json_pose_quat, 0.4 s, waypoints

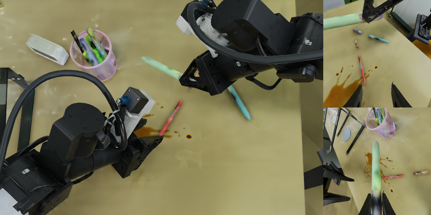R 239 -70 187, 24 67 -70, 40 -73 -56, 14. L 178 29 156, 16 -75 -64, -90 -38 22, 41. Camera 5 2 873, 28 -1 -96, -32 -94 -8
{"right": {"position": [0.239, -0.070, 0.187], "rotation": [0.337, -0.911, -0.149, -0.187], "gripper": 0.014}, "left": {"position": [0.178, 0.029, 0.156], "rotation": [0.308, 0.780, -0.462, 0.288], "gripper": 0.041}}

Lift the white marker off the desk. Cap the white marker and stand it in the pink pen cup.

{"right": {"position": [0.292, -0.059, 0.217], "rotation": [0.402, -0.903, 0.153, -0.010], "gripper": 0.000}, "left": {"position": [0.220, -0.008, 0.065], "rotation": [0.191, 0.813, -0.389, 0.388], "gripper": 0.046}}
